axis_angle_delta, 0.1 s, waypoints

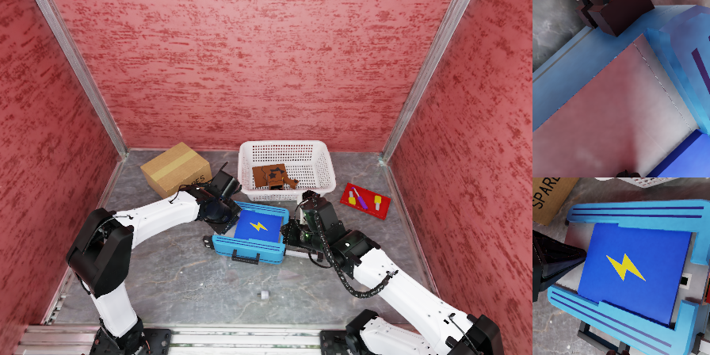R 252 -104 193, 54 52 -67, 11 -83 -55, 0. L 337 52 94, 30 -28 -91, 64 -65 41, 0. Camera -135 -45 882, 64 -1 -77, 1 -100 1

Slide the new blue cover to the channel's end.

right position: 0.0 0.0 -0.1; rotation: 0.45 0.75 0.49 0.4
left position: -0.6 -2.2 0.2; rotation: -0.58 0.53 -0.62 1.0
